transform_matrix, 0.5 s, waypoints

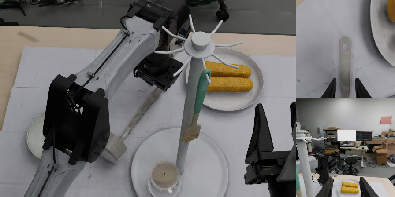R 214 -183 348, 98 11 19, 11 -99 0, 46. L 474 -21 29, 9 -6 -99, -52 -85 0, 33. Camera -74 -21 818, 54 3 -84, 5 -100 0
right matrix: -0.188 0.112 0.976 0.214 -0.025 -0.994 0.109 -0.183 0.982 -0.004 0.189 0.348; gripper: 0.046
left matrix: 0.848 -0.521 0.094 0.474 -0.517 -0.854 -0.060 -0.021 0.112 0.003 -0.994 0.029; gripper: 0.033

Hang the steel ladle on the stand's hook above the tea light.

right matrix: -0.189 0.112 0.976 0.214 -0.024 -0.994 0.109 -0.183 0.982 -0.003 0.191 0.348; gripper: 0.045
left matrix: 0.854 -0.514 0.083 0.471 -0.511 -0.858 -0.053 -0.018 0.098 0.003 -0.995 0.010
